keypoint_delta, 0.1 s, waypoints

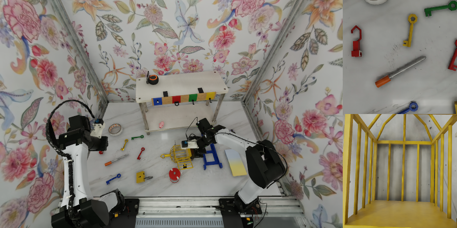R 104 806 385, -52 86 -2, -16 -8 98, 80. L -344 655 346, 1 91 41, 100 -1 -1, 28. Camera 878, -1 77 64, 100 1 0

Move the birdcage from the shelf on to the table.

R502506494500493524511508444 L500500501505500498495500498
